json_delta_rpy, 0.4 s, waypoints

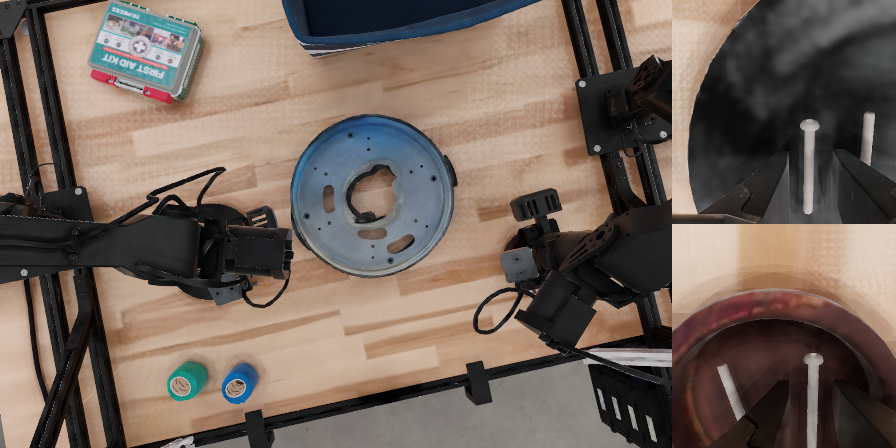R -190 -268 16, -1 0 -100, 100 6 -1, 16. L -79 192 19, 0 -2 -100, -12 99 -2, 16. Camera -112 29 701, 4 -1 -100, -21 -98 0

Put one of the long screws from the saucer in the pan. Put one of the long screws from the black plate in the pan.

{"right": {"position": {"x": 0.3, "y": 0.3, "z": -2.8}, "rotation": {"roll": 0.1, "pitch": -0.1, "yaw": 0.0}, "grip": 0.00}, "left": {"position": {"x": 0.3, "y": -0.1, "z": -2.3}, "rotation": {"roll": 0.1, "pitch": -0.1, "yaw": -0.1}, "grip": 0.00}}
